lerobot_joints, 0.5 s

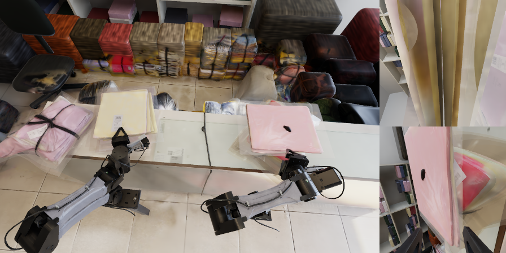R joints -69 44 42 -56 -45 42, 182 -413 202, 80 -9 -59, -59 6 -81, 53. L joints -30 36 2 20 -46 83, 262 287 150, 94 29 -16, -18 1 -98, 30. Camera -111 -38 937, 48 3 -88, 8 -100 1
{"right_j1.pos": -68.8, "right_j2.pos": 43.9, "right_j3.pos": 42.5, "right_j4.pos": -55.5, "right_j5.pos": -45.1, "right_j6.pos": 41.5, "right_grip.pos": 58, "left_j1.pos": -30.0, "left_j2.pos": 36.4, "left_j3.pos": 2.3, "left_j4.pos": 20.4, "left_j5.pos": -45.7, "left_j6.pos": 82.6, "left_grip.pos": 32}

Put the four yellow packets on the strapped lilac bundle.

{"right_j1.pos": -68.8, "right_j2.pos": 43.9, "right_j3.pos": 42.5, "right_j4.pos": -55.5, "right_j5.pos": -45.1, "right_j6.pos": 41.5, "right_grip.pos": 59, "left_j1.pos": -30.1, "left_j2.pos": 36.2, "left_j3.pos": 3.1, "left_j4.pos": 21.0, "left_j5.pos": -45.6, "left_j6.pos": 82.0, "left_grip.pos": 27}
